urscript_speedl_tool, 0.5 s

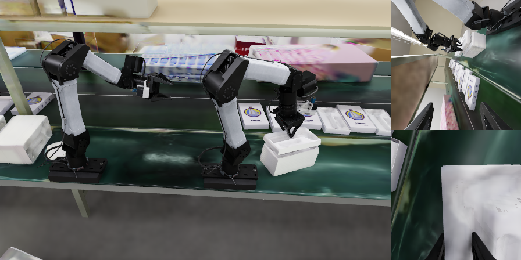R 346 598 801, 22 97 7, 33 -1 -94, 34. L -102 505 951, 93 9 -36, -16 97 -17, 59. Camera 710, 0 59 81, 100 0 0

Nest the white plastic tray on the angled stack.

speedl(in_tool([-0.009, 0.000, 0.033, 0.00, 0.00, 0.00]), a=5) # right
rq_move(176) # right
speedl(in_tool([0.000, 0.000, 0.000, 0.00, 0.00, 0.00]), a=5) # left
rq_move(94) # left
